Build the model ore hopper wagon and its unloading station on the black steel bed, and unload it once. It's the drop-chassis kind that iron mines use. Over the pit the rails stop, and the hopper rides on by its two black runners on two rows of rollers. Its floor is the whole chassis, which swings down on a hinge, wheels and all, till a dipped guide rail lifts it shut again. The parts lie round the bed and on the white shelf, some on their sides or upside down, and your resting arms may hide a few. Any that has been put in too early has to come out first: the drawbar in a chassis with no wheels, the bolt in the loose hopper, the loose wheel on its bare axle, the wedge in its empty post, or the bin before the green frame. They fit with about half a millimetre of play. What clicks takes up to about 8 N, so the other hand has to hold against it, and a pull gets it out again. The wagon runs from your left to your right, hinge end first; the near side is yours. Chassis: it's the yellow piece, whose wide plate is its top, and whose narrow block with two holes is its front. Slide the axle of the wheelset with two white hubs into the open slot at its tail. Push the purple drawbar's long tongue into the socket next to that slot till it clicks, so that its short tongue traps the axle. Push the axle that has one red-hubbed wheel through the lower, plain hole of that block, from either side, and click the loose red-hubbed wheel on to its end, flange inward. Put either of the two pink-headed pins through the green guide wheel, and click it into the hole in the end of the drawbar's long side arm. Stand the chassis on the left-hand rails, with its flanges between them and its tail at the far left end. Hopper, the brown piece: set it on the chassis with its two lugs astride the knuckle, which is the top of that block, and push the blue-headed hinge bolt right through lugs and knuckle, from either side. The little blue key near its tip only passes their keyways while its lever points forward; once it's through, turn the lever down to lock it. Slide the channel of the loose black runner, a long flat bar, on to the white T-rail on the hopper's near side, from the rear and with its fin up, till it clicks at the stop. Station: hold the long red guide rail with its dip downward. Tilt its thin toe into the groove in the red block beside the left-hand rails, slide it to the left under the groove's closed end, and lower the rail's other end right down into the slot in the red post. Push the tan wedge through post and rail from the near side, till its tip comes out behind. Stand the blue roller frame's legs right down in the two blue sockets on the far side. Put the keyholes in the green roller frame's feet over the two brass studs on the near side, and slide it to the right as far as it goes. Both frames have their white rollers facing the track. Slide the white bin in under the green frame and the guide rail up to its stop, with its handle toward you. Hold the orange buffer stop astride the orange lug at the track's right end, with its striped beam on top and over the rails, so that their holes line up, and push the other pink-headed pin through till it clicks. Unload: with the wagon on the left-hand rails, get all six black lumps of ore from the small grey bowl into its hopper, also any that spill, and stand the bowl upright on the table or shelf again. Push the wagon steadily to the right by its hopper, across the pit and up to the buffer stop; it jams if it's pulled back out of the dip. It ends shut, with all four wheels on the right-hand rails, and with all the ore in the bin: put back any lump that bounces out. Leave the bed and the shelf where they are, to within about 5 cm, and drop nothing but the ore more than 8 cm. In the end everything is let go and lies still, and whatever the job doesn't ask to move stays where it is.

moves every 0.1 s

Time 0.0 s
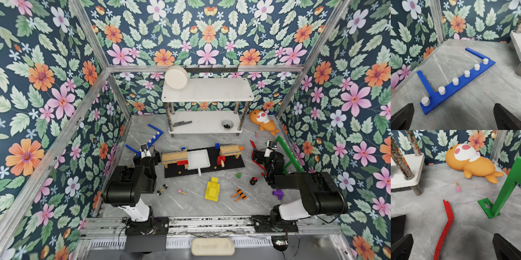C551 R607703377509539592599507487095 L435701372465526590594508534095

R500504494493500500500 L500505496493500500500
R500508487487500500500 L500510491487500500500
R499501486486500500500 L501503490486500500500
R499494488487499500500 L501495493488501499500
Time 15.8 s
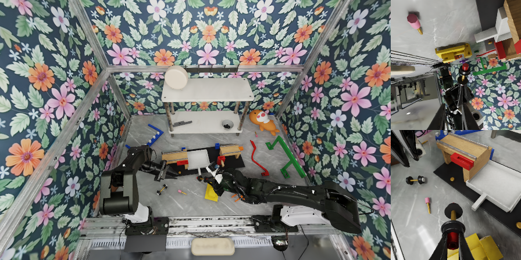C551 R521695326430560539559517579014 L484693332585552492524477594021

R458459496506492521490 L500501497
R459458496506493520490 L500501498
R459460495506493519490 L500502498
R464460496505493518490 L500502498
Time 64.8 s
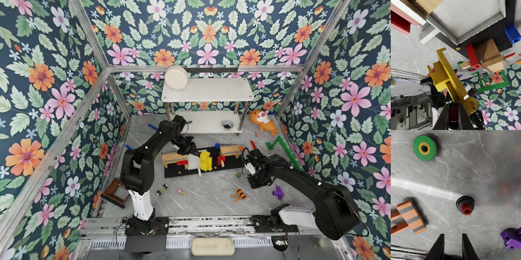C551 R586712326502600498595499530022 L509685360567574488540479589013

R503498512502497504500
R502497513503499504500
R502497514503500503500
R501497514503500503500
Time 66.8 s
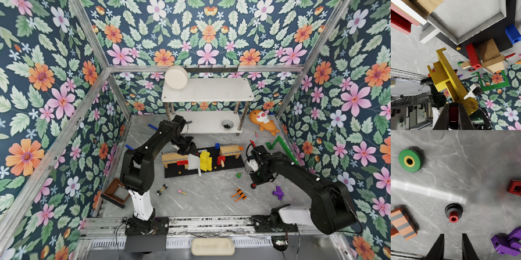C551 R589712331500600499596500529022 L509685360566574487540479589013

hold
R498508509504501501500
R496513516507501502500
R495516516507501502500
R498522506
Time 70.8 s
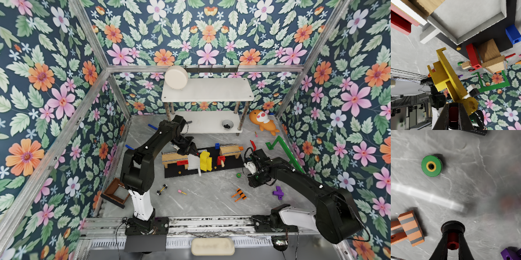C551 R583713330492599509593504537014 L509685360566574487540479589013

R469476511518487513490
R468478512519486513490
R468479513519486513490
R466478515520486513490
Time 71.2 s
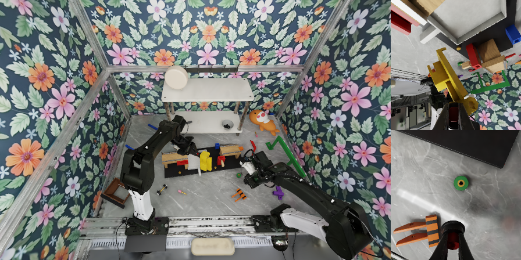C551 R575708331479595522587508549014 L509685360566574487540479589013

R465477517522486514490
R464475518523486515490
R464473519523486515490
R463470520524486516490
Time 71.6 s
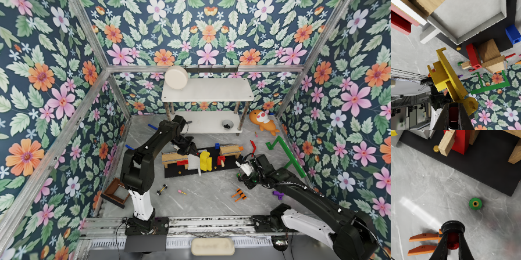C551 R567704333465587533579508561014 L509685360566574487540479589013

R462469520525485516490
R461467520525485517490
R460465520526485517490
R459462520526485518490
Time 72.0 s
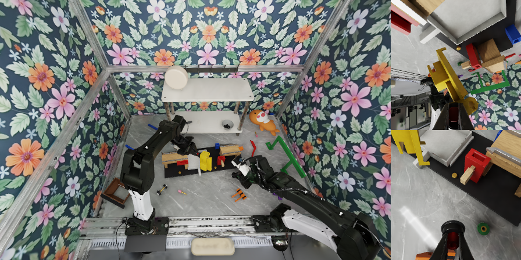C551 R559700336450576541569506572014 L509685360566574487540479589013

R460461519527485518490
R461459519527485518490
R462458518527486518490
R462457517526486517490
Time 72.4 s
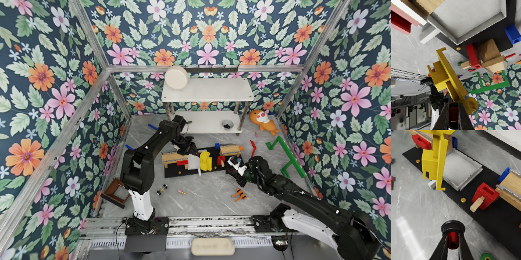C551 R550696339437562546559501581014 L509685360566574487540479589013

R462453516527486518490
R462447517529486520490
R464444515530487521490
R465443513530487521490
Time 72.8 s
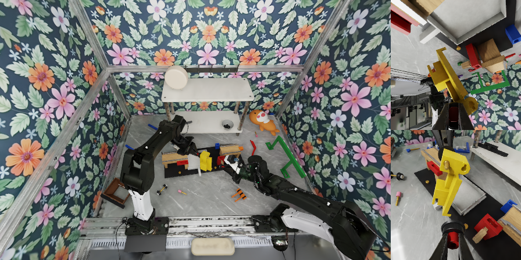C551 R541690342425546547550494586014 L509685360566574487540479589013

R468440511530488520490
R472440510529490520490
R477444508527492518490
R482458506520494513490
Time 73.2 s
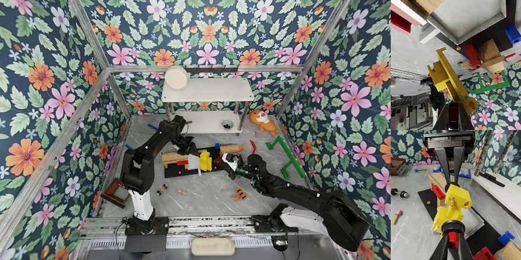C551 R534682345416528547544485588014 L509685360566574487540479589013

R486471504514496509490
R489479503509497506490
R490482503507498505490
R490482504507498505490
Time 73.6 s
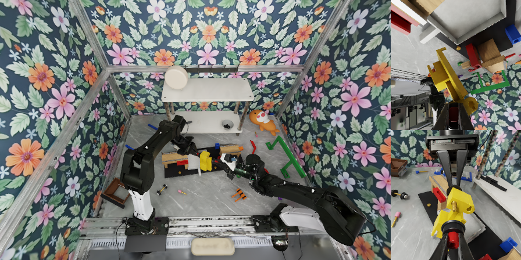C551 R533683346415527545543484589014 L509685360566574487540479589013

R490482504507499505490
R490481505507499505490
R490478506507499505490
R492476507508500505490
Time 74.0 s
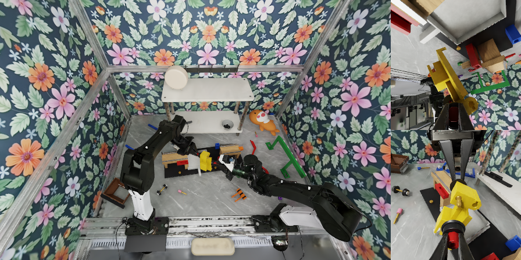C551 R532686345415530544541486590014 L509685360566574487540479589013

R492473507509500506490
R492471507509500506490
R493471508509500506490
R493471508509500507490
R493471508509500506490
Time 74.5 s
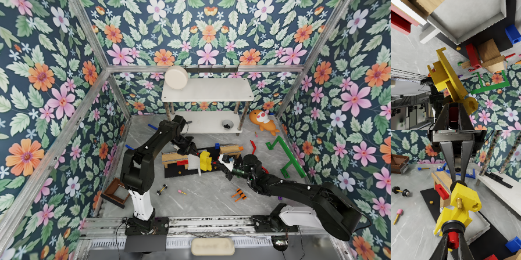C551 R531685345415529544541485590014 L509685360566574487540479589013

R494474507508500506490
R496481504507500505490
R498488502504501503490
R499495501
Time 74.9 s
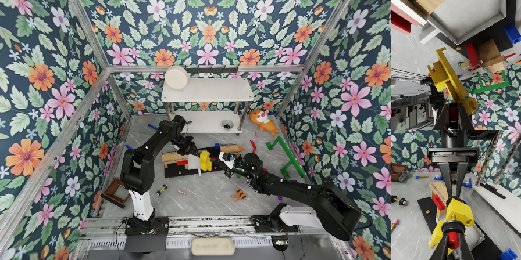C551 R529680347414523545542481589014 L509685360566574487540479589013

hold
hold
hold
hold
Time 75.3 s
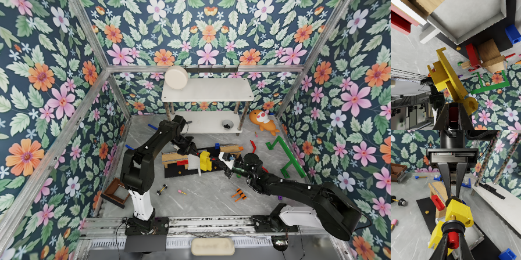C551 R529679347414522546542481588014 L509685360566574487540479589013

hold
R498501500500499501490
R496501501
R496502501
R497503500
hold
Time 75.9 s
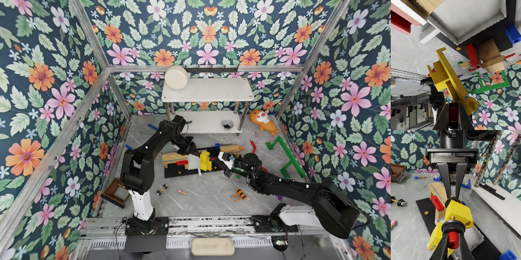C551 R529680347414522546542481588014 L509685360566574487540479589013

R499500499
R498501500500500501490
R497501500
R497501501
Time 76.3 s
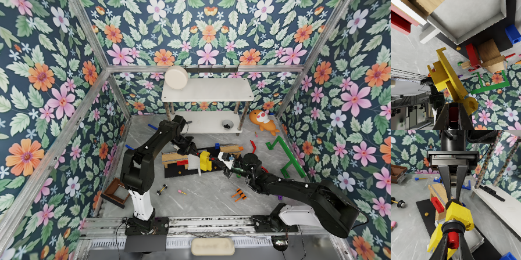C551 R528679347414521546542480589014 L509685360566574487540479589013

R498502502
R499501502
R498501502
R498500502
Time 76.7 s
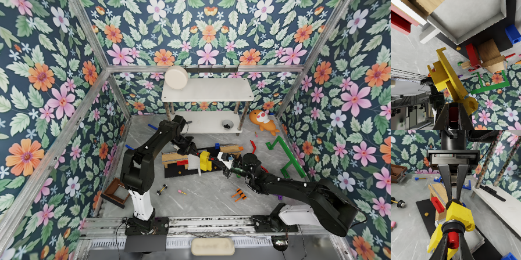C551 R528680348414521546542480589014 L509685360566574487540479589013

R497500503
R497501503
R497502502499500500490
R498502501
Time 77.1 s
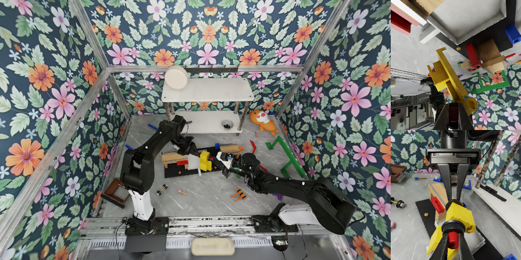C551 R527680348414521546542480589014 L509685360566574487540479589013

hold
hold
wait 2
R496490503505498506490
R494479506510497511490
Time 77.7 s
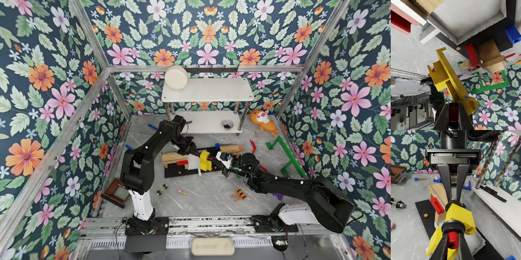C551 R526680349413520546542480589014 L509685360566574487540479589013

R492484507510496511490
R493487505508496510490
R494491505506497508490 L502500498
R495494505505498507490 L502500498
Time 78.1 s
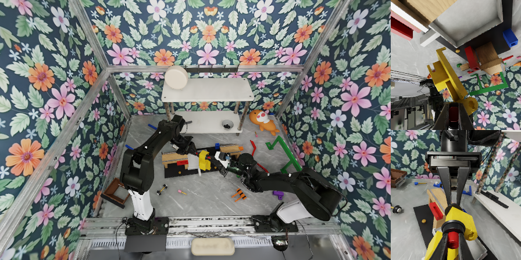C551 R523682351411514544541479589014 L508686361565575489539479589013

R493501504502498504490 L504499497
R492508503499498501490 L505498495
R491506504 L507497494498501497490
R489504505 L508495493497501496490
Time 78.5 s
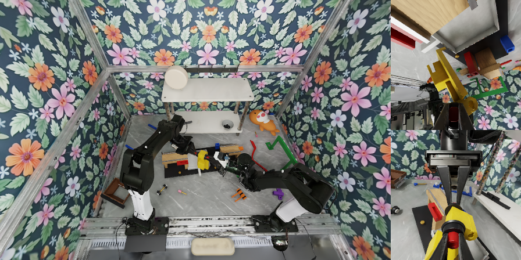C551 R522684352411512543541479589014 L507687362563577491539478589013

R492511504496500497490 L509494492497501495490
R495518502493500494490 L510493491496502495490
R504524496490502489490 L512493489496502494490
R512531491486504484490 L513493489496503494490
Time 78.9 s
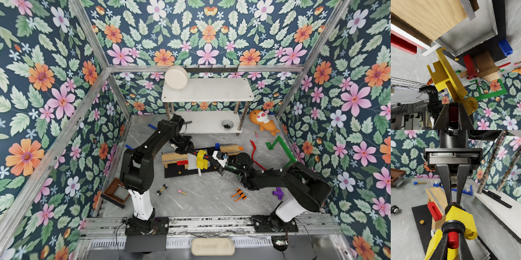C551 R521684353411515543540481589014 L506688363562578492539479590013

R513507488492503489490 L513491489496503494490
R511486487499502495490 L512491490496502494490
R508489491500502497490 L508493493497501495490
R504495494 L503497495
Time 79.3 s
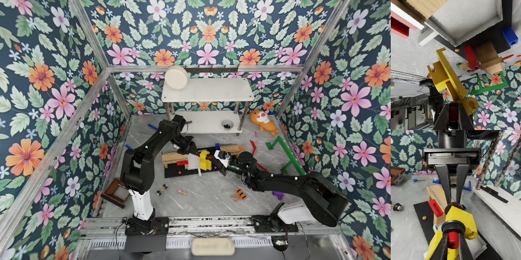C551 R524681350413520546542481589014 L509685361566574488540479589013

R502499496 L500500497
R501501496 L499501498
R501501496 L499501498
R501501496 L499501498
R501500496 L499501498
R501501496 L499501498
R501501496 L499501498
R501500496 L499501498
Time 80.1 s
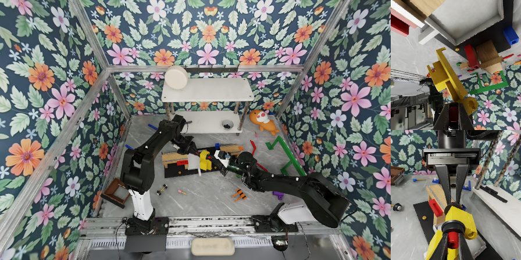C551 R524681350414520546543481588014 L509685361566574488540479589013

R501501497 L499501498
R501501497
R501501498
hold
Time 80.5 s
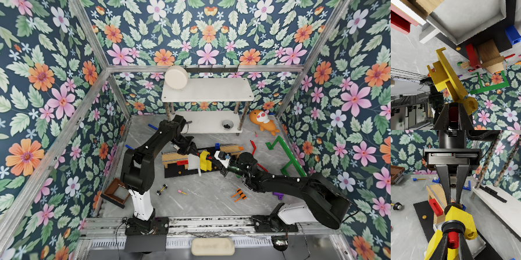C551 R525681350414520546543480588014 L510685360566574487540480589013

L498501500
L498501501
L498501501
L498500501
L498500501
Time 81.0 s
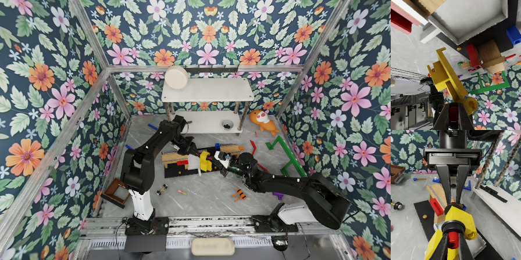C551 R525681349414521546542480588014 L510686360566574487540480590013

L498500501
L498499502
L498499502
L499499502
R500502499499499499514 L499499502
R499505497498498498509 L499499502
R511509489495497497507 L499499502
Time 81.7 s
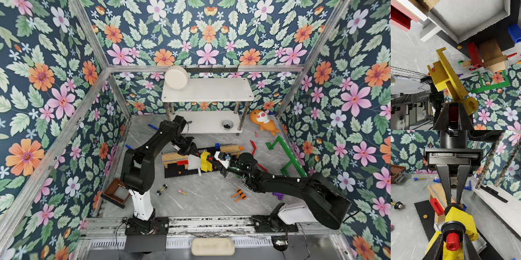C551 R525681349413521545542480589023 L510685359567573486540480589013

R522513480492495495500 L497500503
R533514478491499495500 L496501503
R539516481490502495500 L495502505502499503490
R533525494484508494500 L495502505502499503490
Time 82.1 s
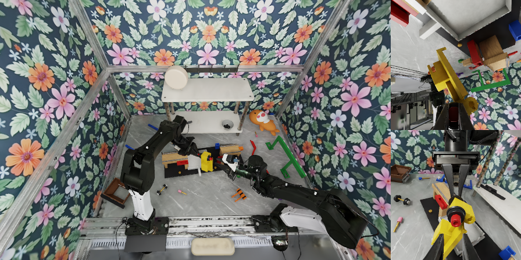C551 R534678344413521545542481589023 L511685359568572486540480589013

R527533507478512492500 L496503504502499503490
R523539514473515492500 L496503504502499503490
R524539519472518492500 L497502503
R526532521473521493500 L498502503
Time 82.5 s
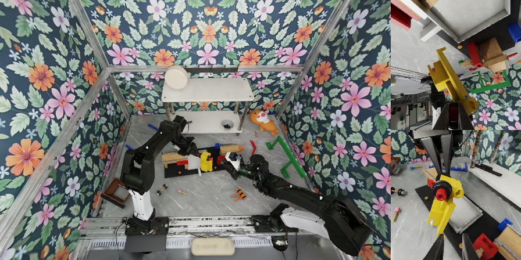C551 R540686347421535550552495585023 L510685359566573486541480589013

R527528520474522494500 L499501502
R530528518475523494500
R532530516475523494500
R533530513475523494500
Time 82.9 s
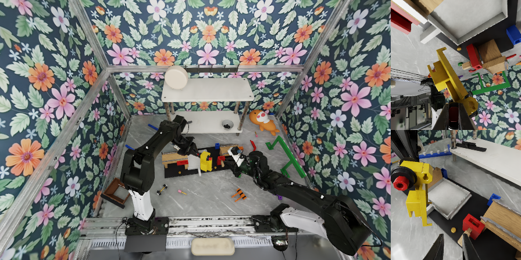C551 R547691352433548556567507574023 L510686359566574487540479589013

R532528511475523494500
R532526508476522494500
R533525505477522494500
R535525502477522493500
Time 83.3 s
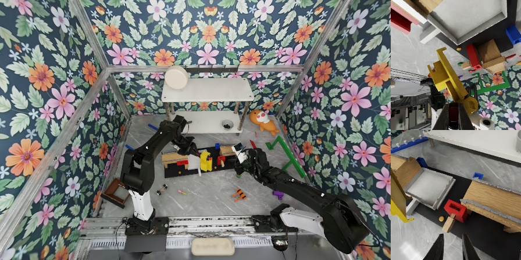C551 R555696355446561558580516557023 L510686360566574487540479589013

R536525500477523493500
R537523498478523493500
R538522495478523493500
R539520492478523493500
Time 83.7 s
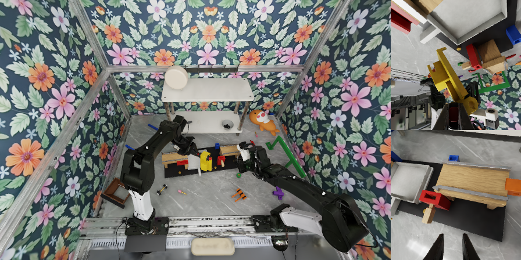C551 R563699356461573556591520537023 L510686360566574487540479589013

R539519491478523493500
R540518488479524492525
R540518485479524492525
R540516482479524492514
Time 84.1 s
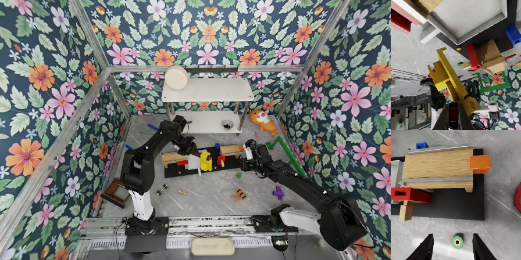C551 R572702355475582551597520516047 L510686360566574487540479589013

R541514481479524491500
R539512479479524492500
R536511477479524492500
R528511477478523495500
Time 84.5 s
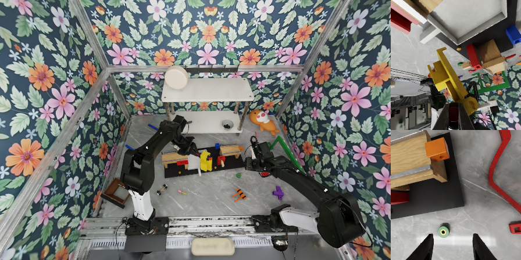C551 R581703352489590543599516493047 L510686360566574487540479589013

R521511478478523497500
R511512480479521498500
R504513482480519499500
R498515483480516499500
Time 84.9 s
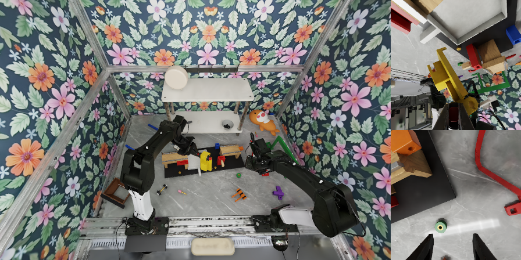C551 R582705351494595531595514474047 L510686360566574487540479589013

R493515484480514500500
R490515485481511500500
R489515485482510500500
R491513487485507499500
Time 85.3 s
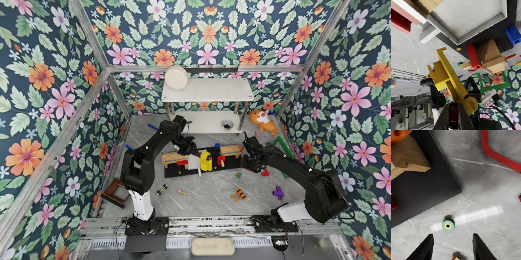C551 R577708351494598520593513464047 L510686360566574487540479589013

R493512489487505498500
R497510489488505497500
R499509488488504497500
R500509485488504496500
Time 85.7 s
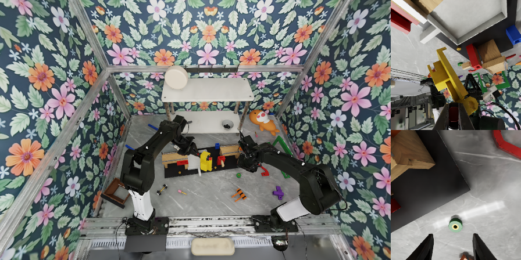C551 R574710352494599516592512461047 L510686360566574487540479589013

R501509483488504496500
R501509483488505496500
R502509483488505496500
R503509483488505496500
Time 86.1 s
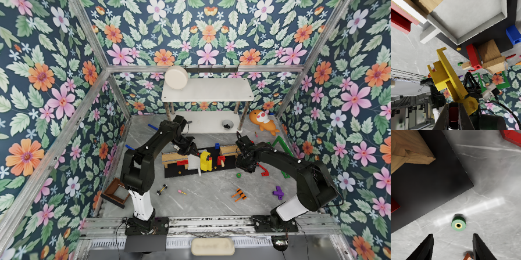C551 R572712351495599513591510459047 L510686360566574487540479589013

R503508483487505496500
R503508483487505496500
R502508483487505496500
R502509481487504495500
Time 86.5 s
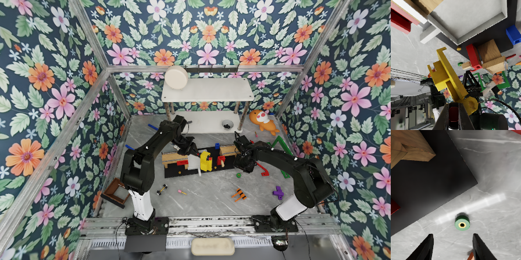C551 R570713351495599510589509456047 L510686359566574487540480589013

R502509481487504495500
R505507482488504495500
R507506483490503496500
R509504484491503496500
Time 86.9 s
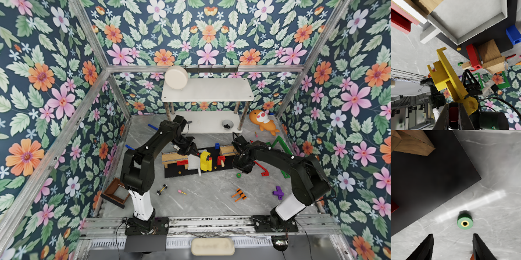C551 R568714350495600507589508454047 L510686359566574487540480589013

R509504484491502495500
R509504484491502495500
R509504484491502495500
R508504486492501496500
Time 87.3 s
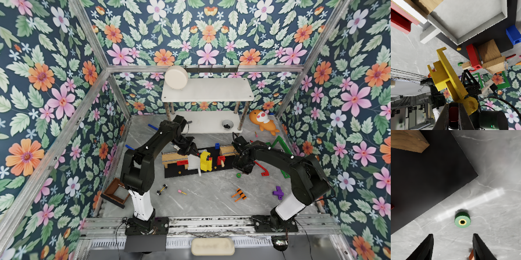C551 R569714349496600504588505453047 L510686359566574487540480589013

R507503489493501496500
R505501492495500497500
R504500495497500498500
R502500497
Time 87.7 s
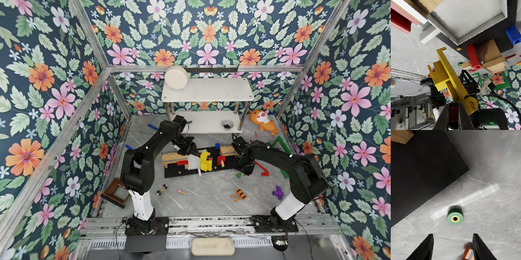C551 R570715346499600499588501452047 L510686359566574487540480589013

R502500499
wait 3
R500502501
R500504501
R500507501
R500509501
